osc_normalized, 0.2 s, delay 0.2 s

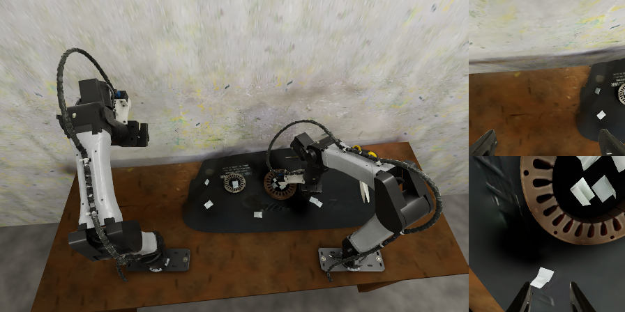R 224 -190 60, -2 -1 -100, 99 -15 -2, 38. L 270 358 310, 47 2 -88, 1 -100 -1, 93. Camera -200 49 929, 55 1 -84, 0 -100 -2

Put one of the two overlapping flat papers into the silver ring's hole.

[0.002, -0.001, -0.036, -0.002, 0.001, -0.006, 0.19, 0.000, 0.000, 0.000, 0.000, 0.000, 0.000, -1.00]
